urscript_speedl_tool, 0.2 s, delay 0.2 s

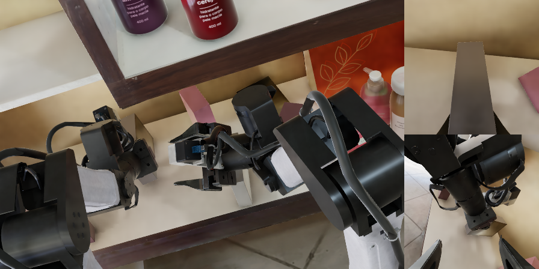R -238 704 585, -96 20 19, 5 -54 84, 66. L -358 787 698, -6 58 82, 97 -15 17, 31. Camera 850, -20 73 66, 96 27 0

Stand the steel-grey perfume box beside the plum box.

speedl(in_tool([0.038, 0.047, -0.004, -0.19, 0.00, -0.04]), a=5) # right
rq_move(69) # right
speedl(in_tool([-0.033, 0.022, -0.139, -0.01, -0.54, -1.17]), a=5) # left
rq_move(255) # left
